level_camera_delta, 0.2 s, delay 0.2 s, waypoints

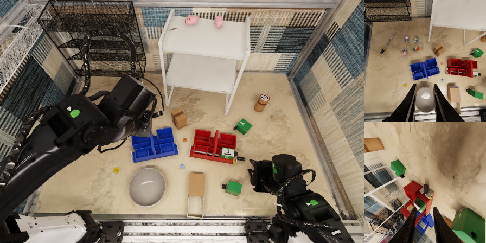R 245 663 209, -20 73 65, -15 63 -76, 33. L -125 455 281, 6 81 59, 100 -1 -9, 29. Camera 744, -1 86 52, 100 1 0

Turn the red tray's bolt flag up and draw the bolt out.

R500500500500500500499 L610570500476502505499
